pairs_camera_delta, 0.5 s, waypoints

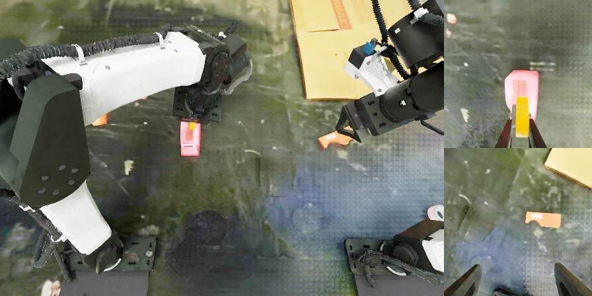R 266 -53 471, -12 16 98, 91 -37 17, 78. L -72 -74 594, -25 23 94, 97 12 22, 17. Camera 595, 0 -45 -89

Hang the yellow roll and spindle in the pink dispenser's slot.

R: position x=+0 y=+0 z=+0 grip=+1 | L: position x=-4 y=+4 z=+7 rotation rx=-1.3 ry=-1.3 rz=-0.7 grip=-5
